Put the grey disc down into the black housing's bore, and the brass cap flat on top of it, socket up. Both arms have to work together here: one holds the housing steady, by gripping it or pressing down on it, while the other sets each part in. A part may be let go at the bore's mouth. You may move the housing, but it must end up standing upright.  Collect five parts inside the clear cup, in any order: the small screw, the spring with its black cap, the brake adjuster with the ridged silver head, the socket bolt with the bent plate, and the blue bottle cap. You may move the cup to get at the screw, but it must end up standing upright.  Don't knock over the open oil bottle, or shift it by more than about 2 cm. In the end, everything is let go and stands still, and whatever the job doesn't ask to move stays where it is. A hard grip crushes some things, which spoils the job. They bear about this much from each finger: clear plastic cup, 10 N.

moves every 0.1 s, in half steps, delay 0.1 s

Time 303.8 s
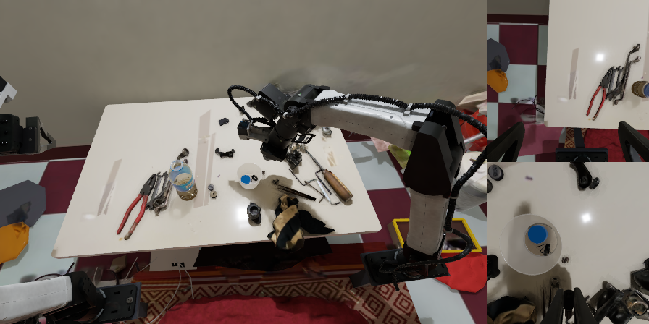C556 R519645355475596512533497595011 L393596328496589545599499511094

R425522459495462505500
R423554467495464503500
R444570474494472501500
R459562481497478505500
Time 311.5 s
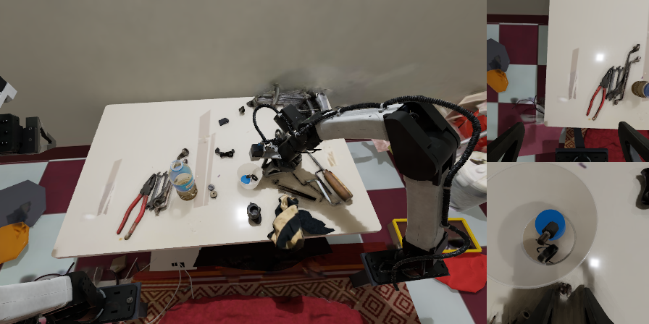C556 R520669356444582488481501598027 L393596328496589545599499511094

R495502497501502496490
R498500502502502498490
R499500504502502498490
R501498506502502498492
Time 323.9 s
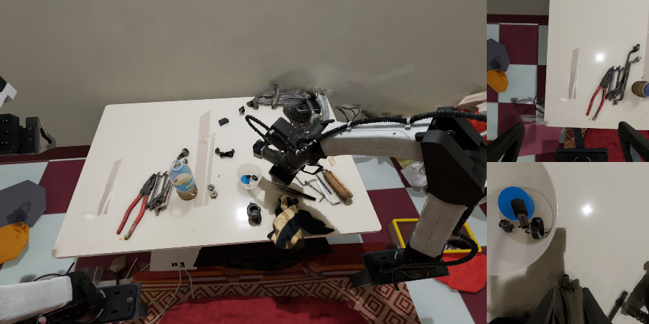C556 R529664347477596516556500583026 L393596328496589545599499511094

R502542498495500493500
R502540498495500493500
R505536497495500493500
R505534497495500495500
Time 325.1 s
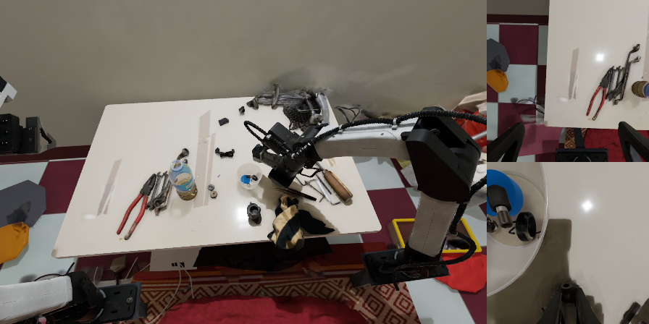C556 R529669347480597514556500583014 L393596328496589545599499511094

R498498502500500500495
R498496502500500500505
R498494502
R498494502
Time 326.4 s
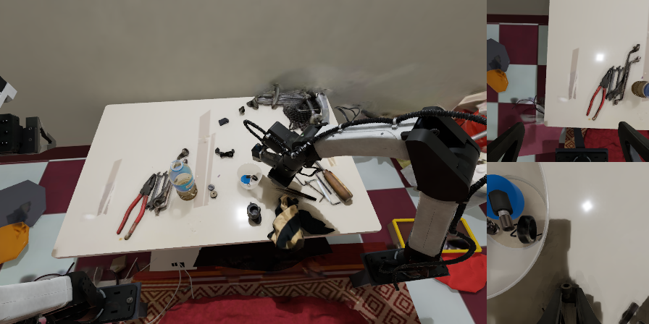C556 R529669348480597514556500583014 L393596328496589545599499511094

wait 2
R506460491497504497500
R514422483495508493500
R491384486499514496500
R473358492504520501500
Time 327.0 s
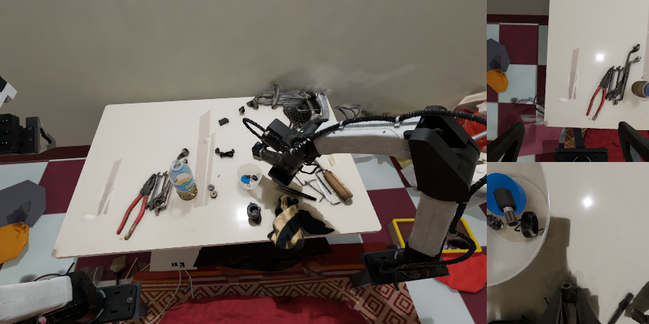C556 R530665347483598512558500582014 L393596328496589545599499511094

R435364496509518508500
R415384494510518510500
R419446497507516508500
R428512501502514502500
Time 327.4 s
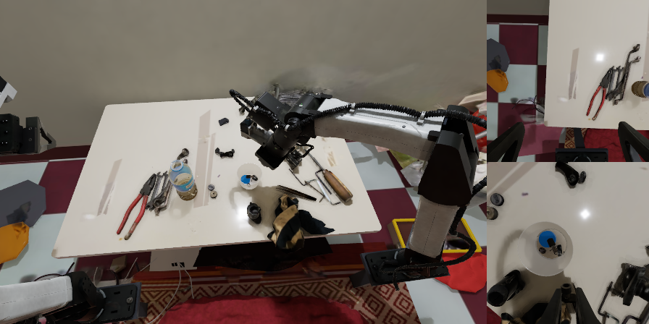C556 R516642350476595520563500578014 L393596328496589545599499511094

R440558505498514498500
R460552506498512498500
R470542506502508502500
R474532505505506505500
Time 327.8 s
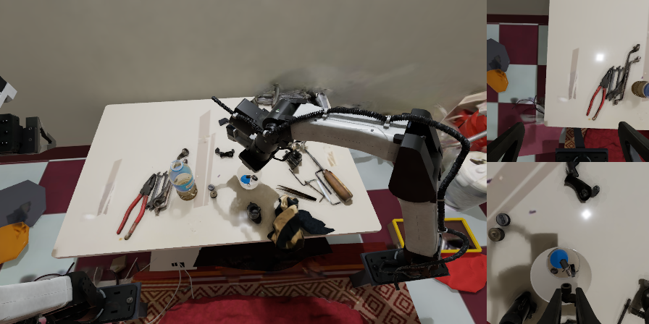C556 R509649350479596519567500574014 L393596328496589545599499511094

R476538505507504508500
R481546502505502503500
R491554496502502500500
R491548496
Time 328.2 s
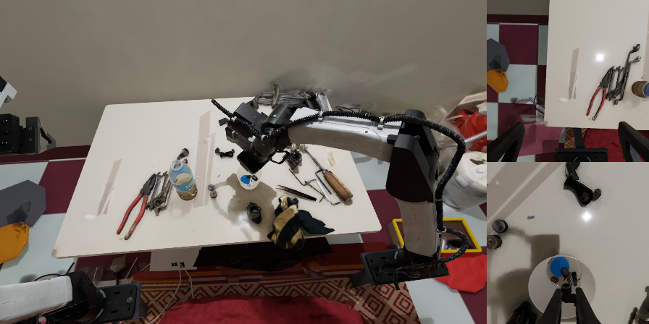C556 R507652351477595521568500573014 L393596328496589545599499511094

R493542494502502500500
R495536495502502500500
R495536495500500498500
R495534493
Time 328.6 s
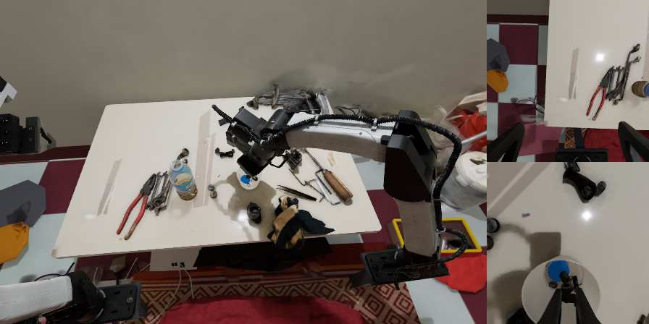C556 R507656351478595520568500573014 L393596328496589545599499511094

R495534495
R495534495
R495530495
R495528493
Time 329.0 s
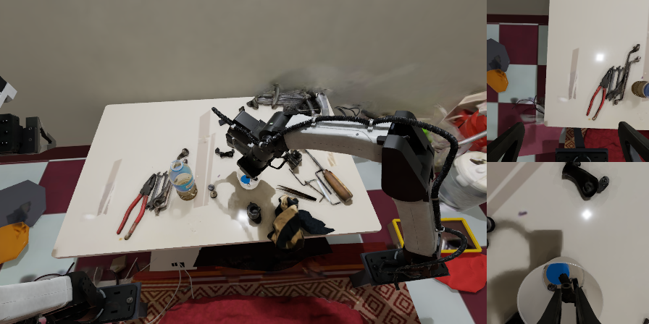C556 R507658351479596520568500573014 L393596328496589545599499511094

R495524495
R495522495
R495522495502500500514
R495522493502500500511
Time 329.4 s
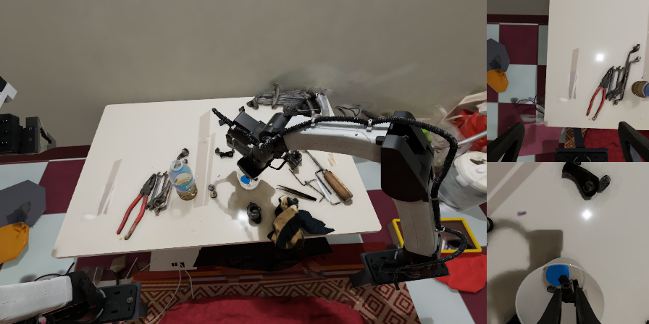C556 R507659351479596520568500573016 L393596328496589545599499511094

R497518493502500500506
R497510497
R496502501
hold
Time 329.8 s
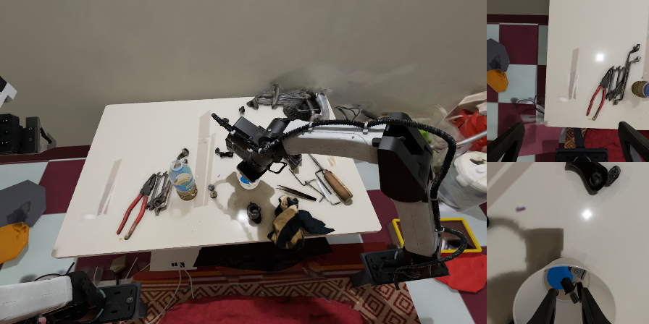C556 R507662350479596520568500573025 L393596328496589545599499511094

hold
hold
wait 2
R507472495497500495500 L522492505510506502500
R512442492497500493500 L543486509522512505500
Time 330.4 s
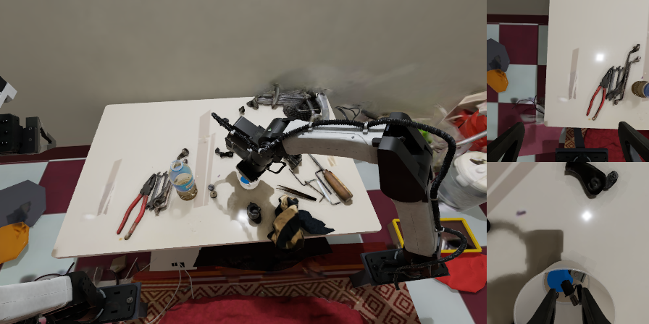C556 R507662350478595521568500573025 L393596328496589545599499511094

R514432493497500493500 L547484508525514505500
R500414502503504503500 L550484507528516504500
R492404509509506508500 L547488510530516502500
R485392513512508513500 L550498513528518502500
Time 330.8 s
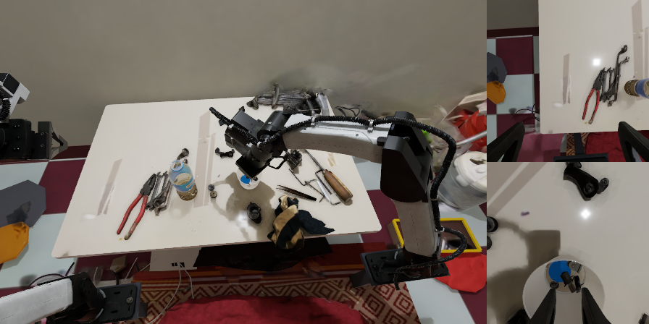C556 R507657350480596520569499573025 L400595328498586551600500503094

R476396517518510520500 L561508511529524500500
R475408519521512525500 L571514511529528498500
R478422516521512525500 L567514510528526496500
R476426517523514525500 L573512514528526494500
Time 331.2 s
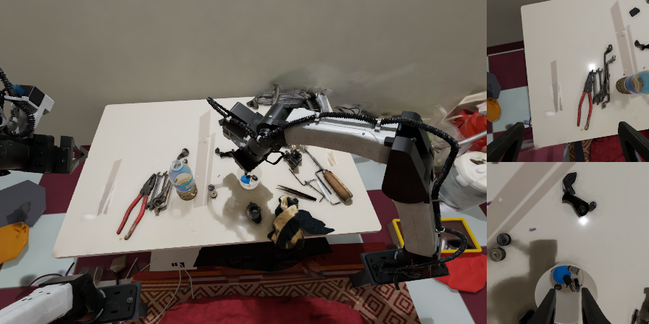C556 R504649352477593527572498569025 L410600326506581559599502488094

R478430518523514527500 L577512514528526492500
R478434518523514525500 L579514513528528492500
R483438515523512525500 L577514512527526489500
R484438515521510525500 L579512513529526488500
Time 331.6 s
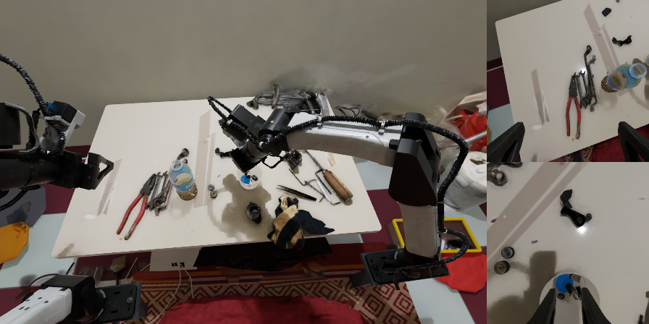C556 R502648354473590535576497564025 L422606325517576563596501473094

R487438512521510525500 L583512514527526487500
R483442515518508522510 L586512510528528485495
R478448516516506520510 L585508512528526485495
R478454518515504516506 L583508512528526484500
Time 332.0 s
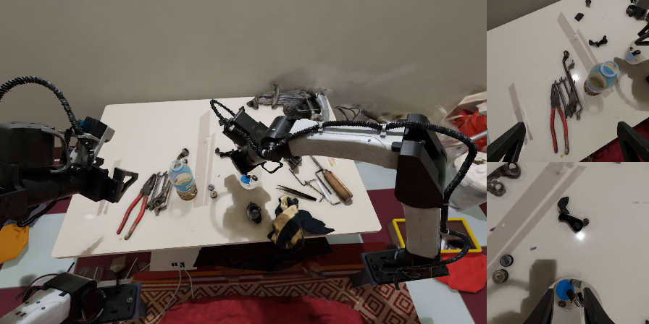C556 R501649354471586541579497561031 L435613324530570564590501457091

R483458515512504513500 L585506512528526484495
R488462510510502510500 L586504510528526482495
R490464508508502510500 L584498510528526482500
R491464506506500509500 L586496508529526478500
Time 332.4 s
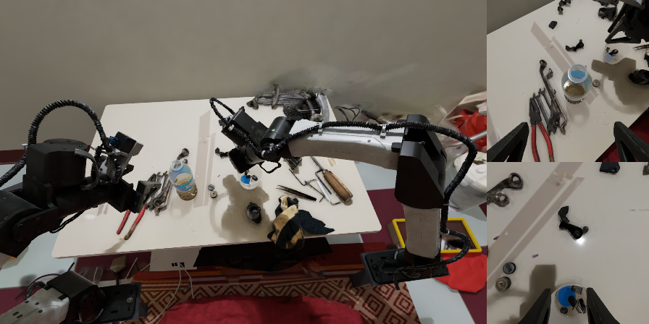C556 R499648356469584544580497560034 L448620323543565562582500443085

R492466507506500509500 L591492507532528476500
R493466505506500509500 L585490504528526475500
R493468505505500507500 L589490503528528473495
R495470503505500507500 L593492504528532473495
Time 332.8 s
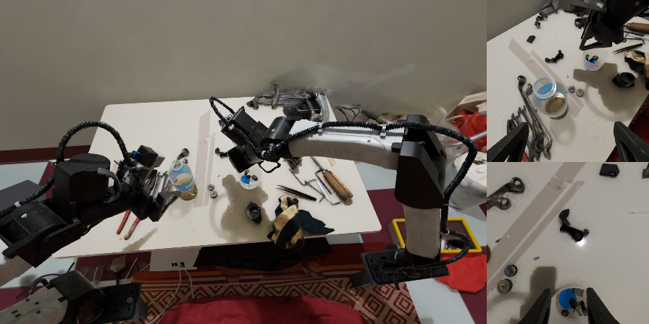C556 R499647356468583545580498560034 L460624322556556561573501432084

R498472502503500505500 L584492502524528474500
R498474502503500505500 L586490498526532475500
R498480502 L593486495529536471500
R498490502 L581486495526532475500
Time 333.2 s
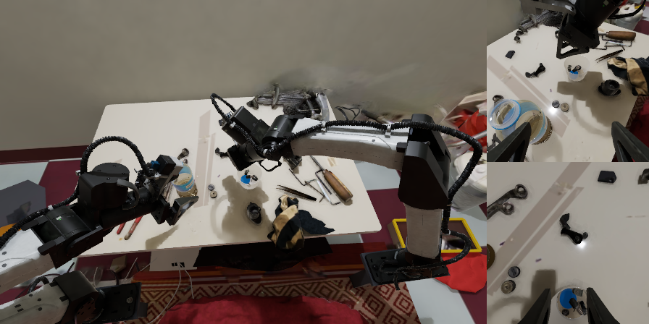C556 R499644356467582546580499560034 L471628321568548556563500423081

L580494491523534476495
L582494489526538475495
L576498488523536476495
L575510485519536478495
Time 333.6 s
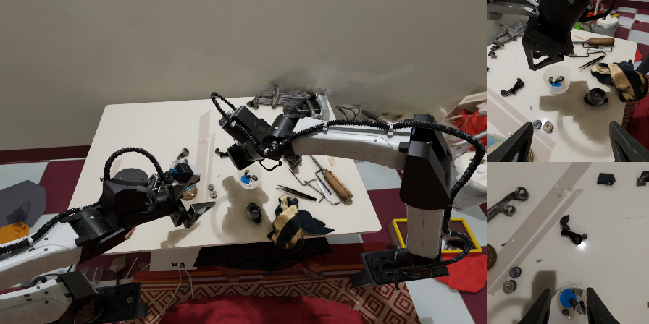C556 R499644356466582547580499560034 L482634320578541546551500414076

L575510485519536478500
L566506486519534479500
L565514485516532481500
R502506498 L564514487514530481500
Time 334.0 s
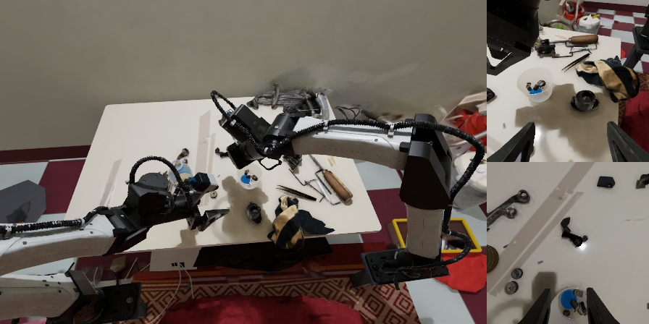C556 R498643357466581547580499560034 L491642319586538535539498408072

R502506498 L566520490512528484500
R502506498 L557506494512524484500
R502506498 L555484502516518481495
R502506498 L552476507516514481495
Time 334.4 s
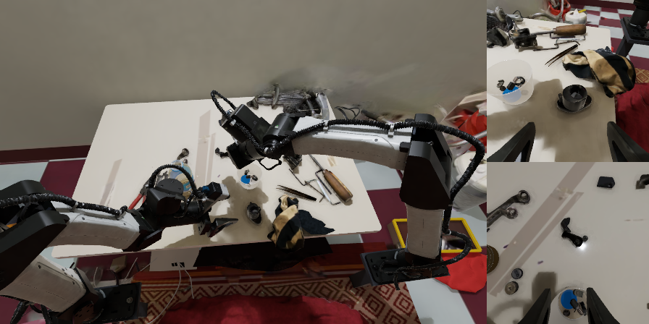C556 R498643357466581547580499560034 L497652317589538525529495405071

R502506498 L546484504514512484500
R502506498 L538488504511510488500
R502506498 L534488503510508490500
R502506498 L530488502510508490500
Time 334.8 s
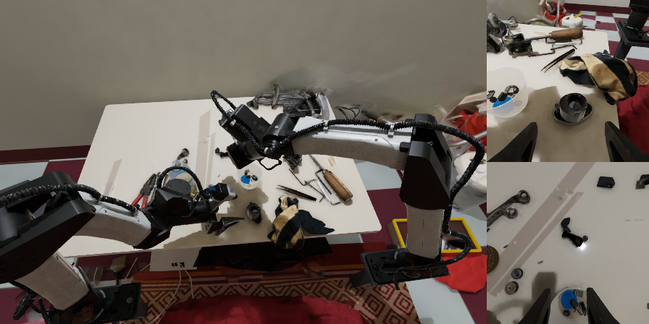C556 R498643357466581547580499560034 L502654318591535523526496404068

R502506498 L530490502508508490500
R502506498 L528492502508508491500
R502506498 L528492502508508491500
R502506498 L527488500508508491500
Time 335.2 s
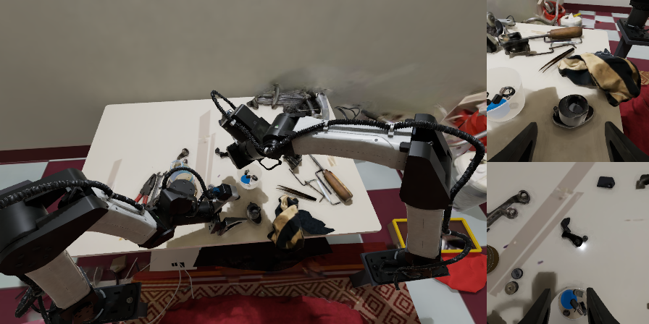C556 R498643357466581547580499560034 L503656318591535523526496403068

R502504498 L523486499508508491500
R502504498 L519482498508506491500
R502504498 L519482498508506491500
R502504500 L519482498508506491500
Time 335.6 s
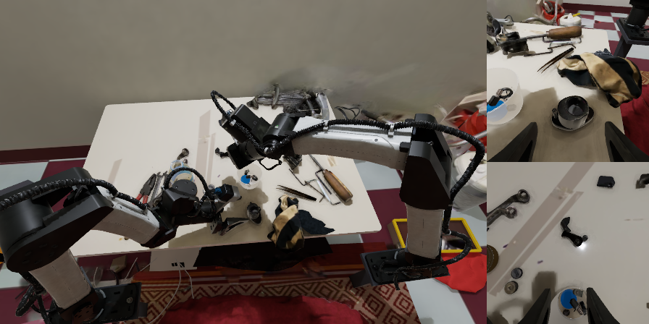C556 R498643356466581547580499560034 L504657318591535522525496403068

R500504500 L516482499508506491500
R500504500 L514484501508506493500
R500504498 L508488500505504495500
R500504500 L504494499
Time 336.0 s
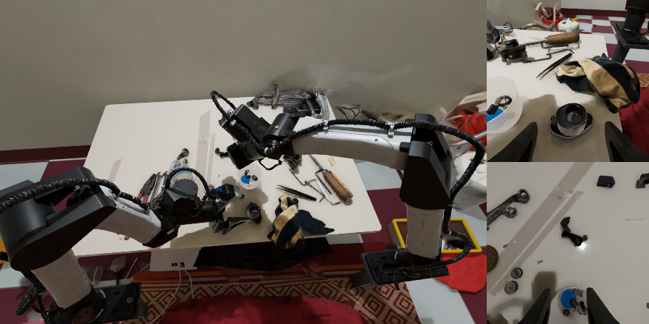C556 R498643356466582547580499560034 L506655318592532521523497403068

hold
hold
hold
hold
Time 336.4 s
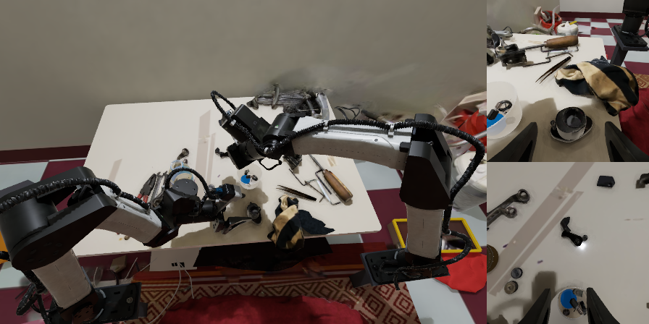C556 R498643356466582547580499560034 L507654318593530521522499402068

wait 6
L508514502500500500495
L516528503500500500495
L523534507
L525524509
L520506512503496495500
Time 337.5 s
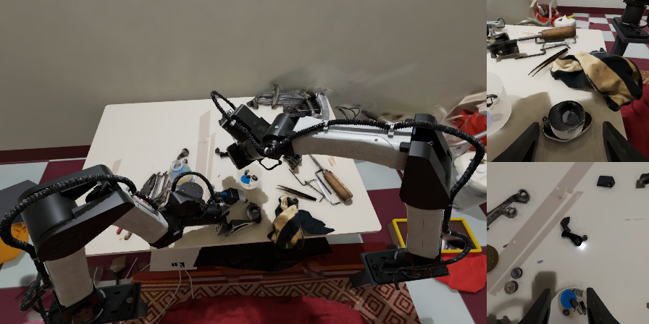C556 R498643356466582547580499560034 L509660317593533518520497402063

L517500516503494495500
L513500517503494495500
L513504517503492497500
L511508517502492498500
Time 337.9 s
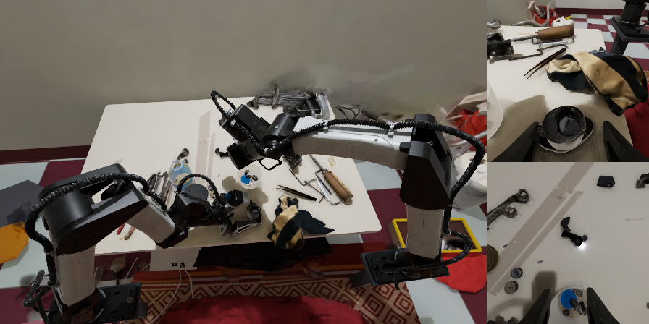C556 R498643356466582547580499560034 L512662318593532517519498402063

L509506514502492498500
L505504515502492498500
L503504517500492498500
L501500515500492498500
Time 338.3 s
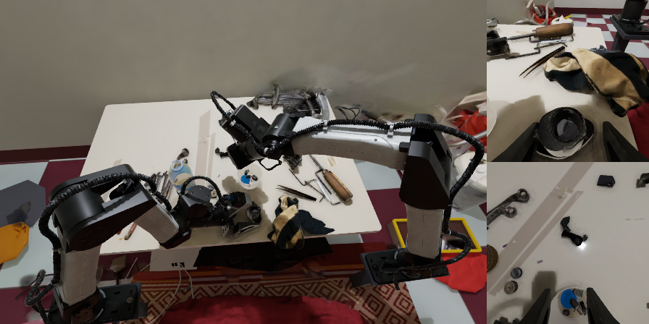C556 R498643356466582547580499560034 L513664317593532517518498402063

L501498515500492498500
L499496514500492498495
L499496514500492498495
L499496514500492498490
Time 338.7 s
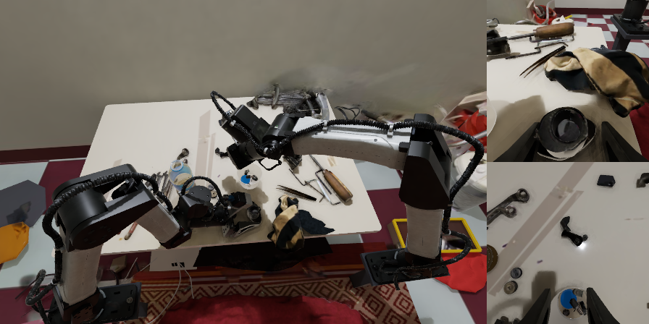C556 R498643356466582547580499560034 L513665318593531517518499402060

L499498514500492498490
L499498512500492500490
L498498510500494500490
L499498506498496500490
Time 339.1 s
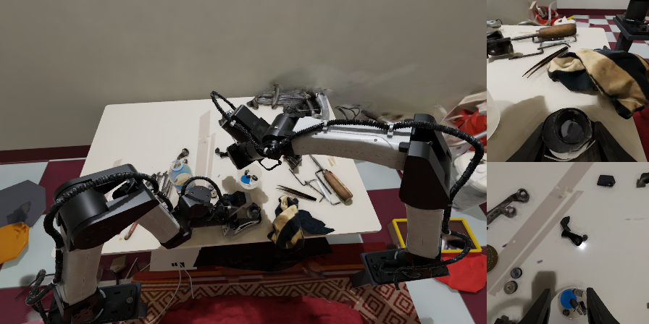C556 R498643356466582547580499560034 L513665319593531519521499402045

L500498502498498500490
L500498500500500500490
L500498500500500500495
L500498500500502500495
